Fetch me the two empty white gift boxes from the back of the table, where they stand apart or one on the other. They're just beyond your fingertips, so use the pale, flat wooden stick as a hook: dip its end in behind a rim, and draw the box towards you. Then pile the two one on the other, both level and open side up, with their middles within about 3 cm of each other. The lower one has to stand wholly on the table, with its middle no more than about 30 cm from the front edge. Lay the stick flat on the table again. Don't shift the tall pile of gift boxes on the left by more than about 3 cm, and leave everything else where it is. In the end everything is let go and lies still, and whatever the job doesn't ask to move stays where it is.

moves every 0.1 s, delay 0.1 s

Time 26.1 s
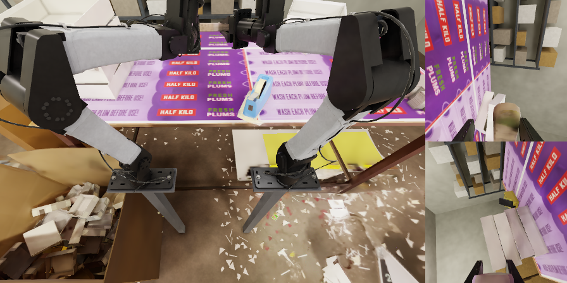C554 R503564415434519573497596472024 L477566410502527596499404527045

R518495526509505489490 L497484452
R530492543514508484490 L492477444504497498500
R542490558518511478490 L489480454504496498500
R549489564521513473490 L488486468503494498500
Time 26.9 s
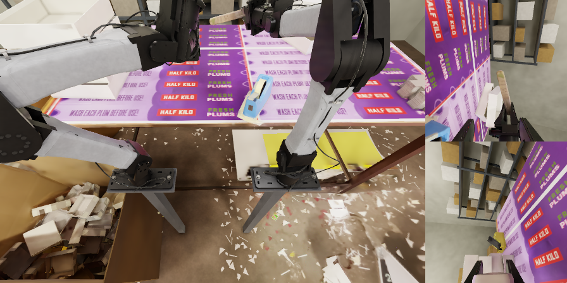C554 R525562442457517588529596496024 L479559389504526597499403526045

R567498552514514465490 L494500498501497500500
R570500549513515465490 L494500498
R573501545511515465490 L495499498
R575504542509515465490 L497499499
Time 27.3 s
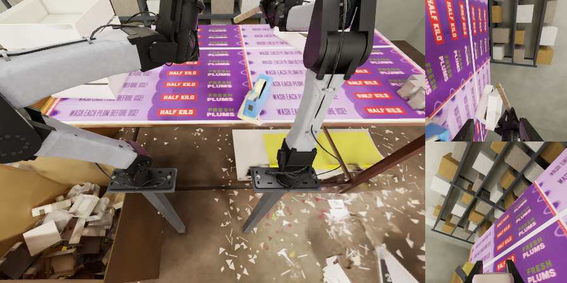C554 R545563459476514596557582502024 L477559389502525597498403525045

R577506537507515465490
R578507534505516464490
R579510528503516465490
R580511525502516465490
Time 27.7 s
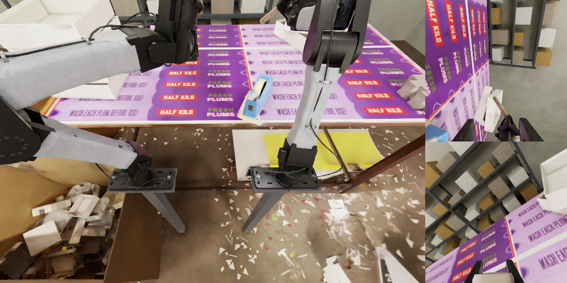C554 R570565471496511599580560496024 L477559389501525597498403525045

R581513520500517465490
R582515516498517466490
R580518513497517467490
R578519511497516469490
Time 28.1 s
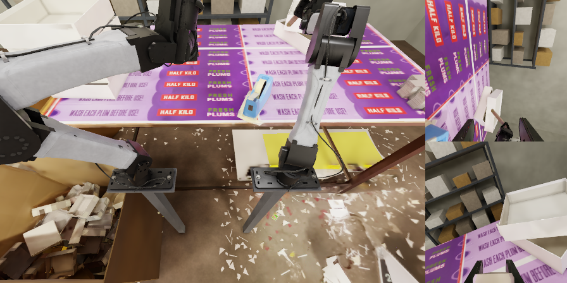C554 R595569477516508598593532482024 L477559389501525597498403525045

R566523516499513474490
R555527522501511478490
R537530529504507484490
R524532532505504489490
